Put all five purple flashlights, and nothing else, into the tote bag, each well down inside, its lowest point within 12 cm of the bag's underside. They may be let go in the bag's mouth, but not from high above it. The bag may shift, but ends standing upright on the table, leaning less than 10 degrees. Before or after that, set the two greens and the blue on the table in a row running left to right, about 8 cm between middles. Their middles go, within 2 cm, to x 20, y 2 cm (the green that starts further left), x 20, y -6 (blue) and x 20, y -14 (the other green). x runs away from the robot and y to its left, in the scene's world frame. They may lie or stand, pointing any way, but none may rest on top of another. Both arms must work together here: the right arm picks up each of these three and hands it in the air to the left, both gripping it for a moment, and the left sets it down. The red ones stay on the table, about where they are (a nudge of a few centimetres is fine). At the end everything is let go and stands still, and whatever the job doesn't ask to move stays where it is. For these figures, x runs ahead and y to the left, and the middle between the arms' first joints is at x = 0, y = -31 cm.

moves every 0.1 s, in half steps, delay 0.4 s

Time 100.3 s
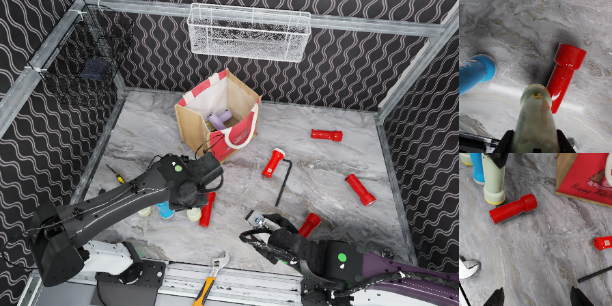C558 R521674302458566562565474571057 L474685323499598519599498516034

L492506519514502502490
L492506519514502502490
L490510517515502504490
L490506517513502505490
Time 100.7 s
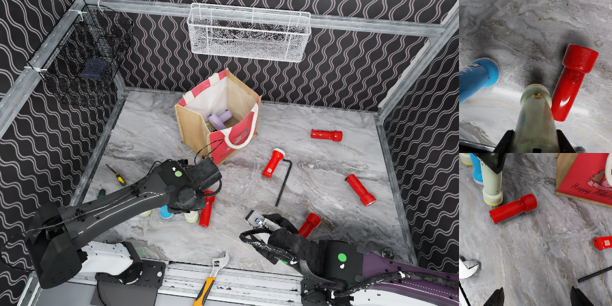C558 R520674302458566562565474571057 L472689322497598521599500514034

L490500517513502505490
L492494519512502503490
L490494517513502505490
L490494515513502505490
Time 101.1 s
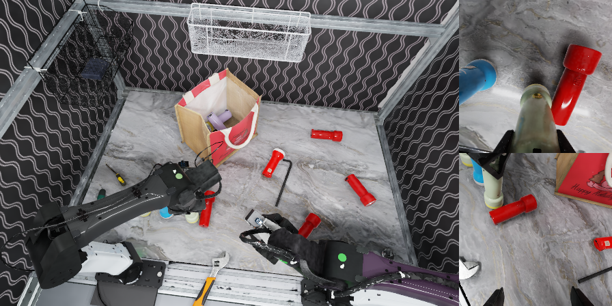C558 R520674302458566562565474571057 L472692322497598522599500514034

L488494516513502505490
L489494513511500505490
L493494511508500503490
L497496506
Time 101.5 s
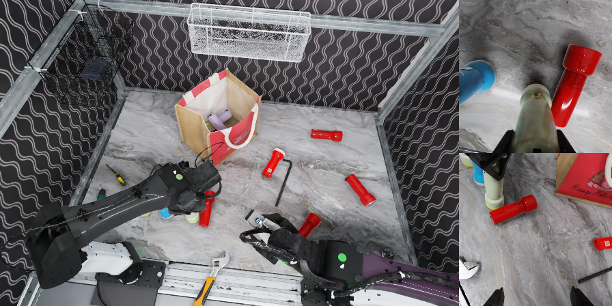C558 R520674302458566562565474571057 L472692323498597522599499513034

L498498504
hold
hold
hold
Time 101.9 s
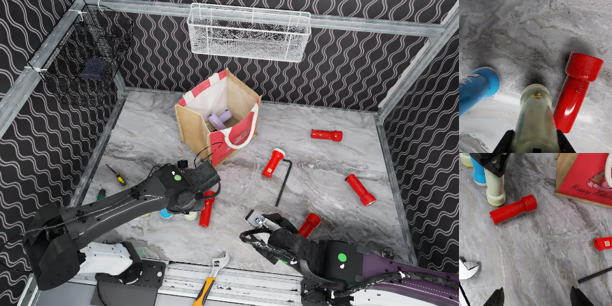C558 R520674302458566562565474571057 L471692324496596526599501513034

hold
L500506500
L500510500
L500514500
L500516500
L502510500
L502506500
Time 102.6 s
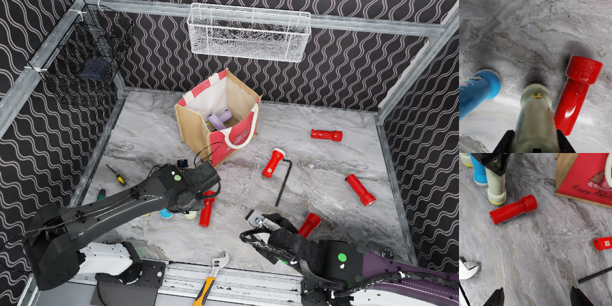C558 R520674302458566562565474571057 L470692325496596528599501513034

hold
hold
L500502500500500500520
L500502500500500500520
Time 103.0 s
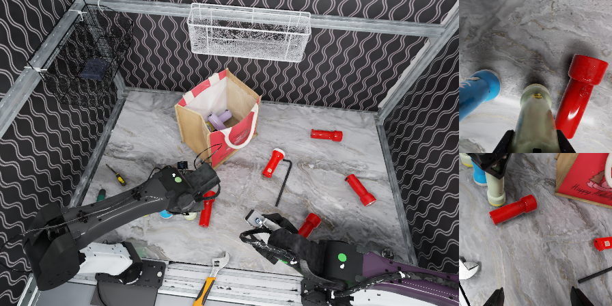C558 R520674302458566562565474571057 L470694325495596527599501513034

L500502498500500500516
hold
hold
hold
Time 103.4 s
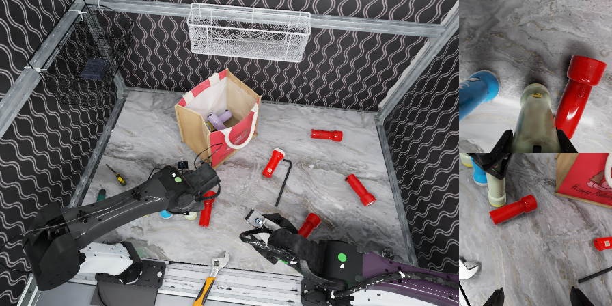C558 R520674302458566562565474571057 L470693325496596528599501513045

L500476500
L500450500
L502420502
L502400502
